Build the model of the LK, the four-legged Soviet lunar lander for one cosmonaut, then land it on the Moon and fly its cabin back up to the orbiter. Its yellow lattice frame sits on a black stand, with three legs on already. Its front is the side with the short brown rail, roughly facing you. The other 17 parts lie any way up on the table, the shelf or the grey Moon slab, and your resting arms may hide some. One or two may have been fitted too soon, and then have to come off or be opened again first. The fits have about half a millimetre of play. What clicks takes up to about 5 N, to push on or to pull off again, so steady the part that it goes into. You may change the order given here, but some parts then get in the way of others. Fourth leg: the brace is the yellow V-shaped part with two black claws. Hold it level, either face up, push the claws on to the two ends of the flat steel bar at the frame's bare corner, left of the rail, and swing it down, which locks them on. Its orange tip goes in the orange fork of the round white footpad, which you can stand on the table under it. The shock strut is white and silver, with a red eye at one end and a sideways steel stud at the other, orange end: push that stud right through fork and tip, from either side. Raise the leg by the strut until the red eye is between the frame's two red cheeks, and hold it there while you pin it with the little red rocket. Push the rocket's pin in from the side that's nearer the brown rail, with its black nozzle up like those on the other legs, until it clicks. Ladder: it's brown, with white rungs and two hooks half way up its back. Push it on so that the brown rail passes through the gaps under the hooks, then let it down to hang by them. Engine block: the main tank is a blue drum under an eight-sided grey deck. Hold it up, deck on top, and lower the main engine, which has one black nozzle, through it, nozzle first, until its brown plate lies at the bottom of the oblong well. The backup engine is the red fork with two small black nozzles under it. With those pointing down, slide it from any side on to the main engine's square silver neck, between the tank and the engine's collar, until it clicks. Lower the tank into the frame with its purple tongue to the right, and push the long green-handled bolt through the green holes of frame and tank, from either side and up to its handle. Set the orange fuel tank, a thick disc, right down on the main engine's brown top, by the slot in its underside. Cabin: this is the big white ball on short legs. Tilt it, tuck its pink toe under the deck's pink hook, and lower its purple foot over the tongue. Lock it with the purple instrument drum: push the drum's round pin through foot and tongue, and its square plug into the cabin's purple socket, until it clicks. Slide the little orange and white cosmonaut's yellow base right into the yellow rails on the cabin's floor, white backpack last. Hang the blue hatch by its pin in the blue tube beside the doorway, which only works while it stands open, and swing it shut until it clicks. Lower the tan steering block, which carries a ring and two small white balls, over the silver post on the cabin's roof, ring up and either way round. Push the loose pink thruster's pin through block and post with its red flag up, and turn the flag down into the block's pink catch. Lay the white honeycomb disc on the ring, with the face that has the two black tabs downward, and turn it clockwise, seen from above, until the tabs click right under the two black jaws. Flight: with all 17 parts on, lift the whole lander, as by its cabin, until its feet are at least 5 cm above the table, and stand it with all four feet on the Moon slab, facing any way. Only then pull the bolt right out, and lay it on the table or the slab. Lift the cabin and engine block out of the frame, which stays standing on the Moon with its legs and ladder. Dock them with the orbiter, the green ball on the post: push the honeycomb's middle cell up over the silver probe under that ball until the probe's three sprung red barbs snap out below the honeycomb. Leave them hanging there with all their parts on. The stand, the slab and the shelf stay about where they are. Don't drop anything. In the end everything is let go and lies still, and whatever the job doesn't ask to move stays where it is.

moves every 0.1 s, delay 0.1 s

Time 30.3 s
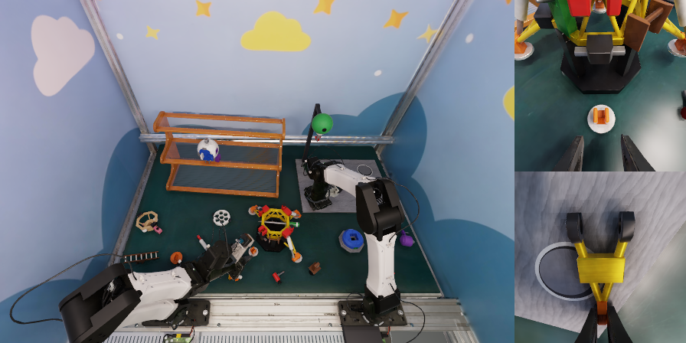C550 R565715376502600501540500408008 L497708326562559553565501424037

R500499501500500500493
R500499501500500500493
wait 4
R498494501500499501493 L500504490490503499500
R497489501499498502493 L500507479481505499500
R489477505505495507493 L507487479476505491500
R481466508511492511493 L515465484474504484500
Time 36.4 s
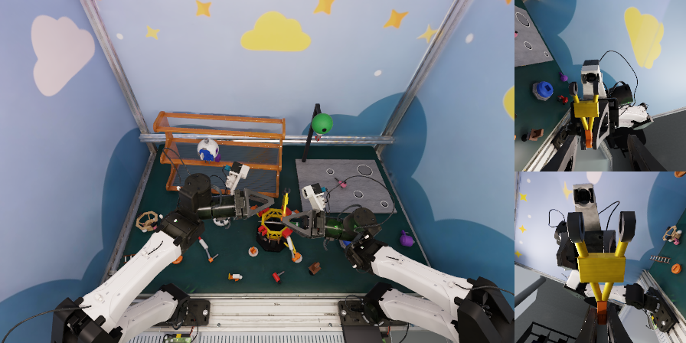C550 R520640322402485509490593536008 L513631330598508516513409460049

R503491494505499503493
R503492494504499502493
R502493495504499502493
R502493495504499502493
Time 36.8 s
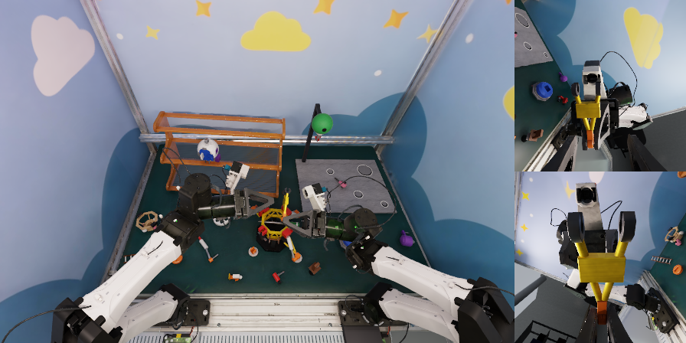C550 R520639322402484509489592537008 L513631330598507516513409460049

R502494495504499502493
R502494495504499502493
R502494495504499502493
R502494495504499502493
R502494495504499502493
R502494496503499502493
R502495497503500501493
R501497498
hold
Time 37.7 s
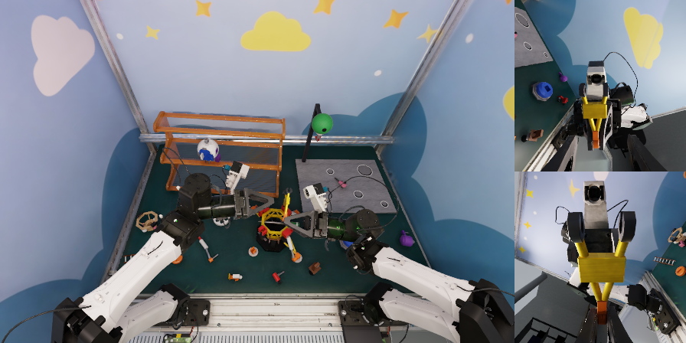C550 R521637321402483508487591539008 L513631330598507516513409460049

hold
hold
R499502501
R499502501 L504500502500498500500
